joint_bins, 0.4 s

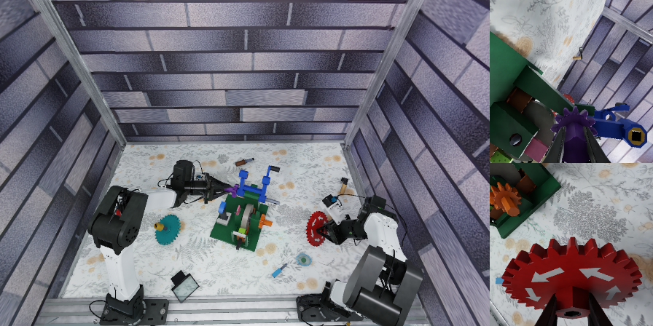R joints -30 75 44 -57 -38 -60, 226 -318 107, 33 52 -79, 55 -79 -29, 30. L joints -18 114 61 21 58 -91, 390 24 125, 14 -95 -28, 51 -17 84, 20. Camera -115 -36 903, 63 -1 -78, -2 -100 0

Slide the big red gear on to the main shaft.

151 159 126 172 67 96 0 128 128 128 128 128 128 0
